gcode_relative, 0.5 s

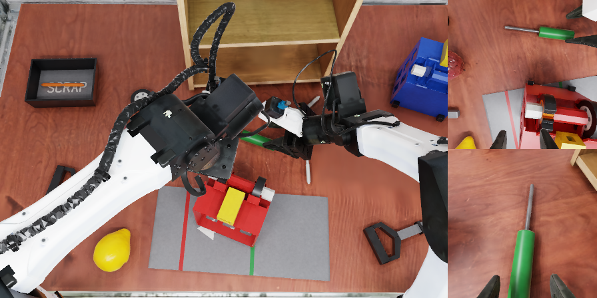R 380 -81 48, 19 74 -64, 97 -25 0, 45. L 276 47 202, 31 -6 -95, -24 -97 -1, 30. Camera 22 22 855, 37 0 -93, 0 -100 0

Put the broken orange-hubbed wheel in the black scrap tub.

T1 G91 G1 X0.0 Y0.0 Z0.0 A0.0 B0.0 C0.0 S46.0
T2 G91 G1 X-9.3 Y-13.4 Z-6.9 A0.4 B0.6 C-3.4 S28.4
